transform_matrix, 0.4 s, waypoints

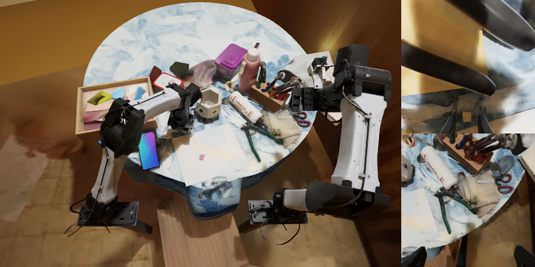R 274 -355 301, 44 2 -90, 0 -100 -2, 95. L 342 50 16, -2 2 -100, -18 -98 -1, 25. Camera -127 -16 857, 48 -1 -88, -1 -100 1
right matrix: 0.899 0.003 0.438 0.274 -0.007 -1.000 0.022 -0.355 0.438 -0.023 -0.899 0.301; gripper: 0.095
left matrix: 0.983 -0.183 -0.017 0.342 -0.182 -0.983 0.017 0.050 -0.020 -0.014 -1.000 0.016; gripper: 0.025

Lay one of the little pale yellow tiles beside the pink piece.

right matrix: 0.899 0.004 0.438 0.274 -0.007 -1.000 0.022 -0.355 0.438 -0.023 -0.899 0.301
left matrix: 0.983 -0.182 -0.016 0.342 -0.181 -0.983 0.016 0.050 -0.018 -0.013 -1.000 0.015; gripper: 0.000
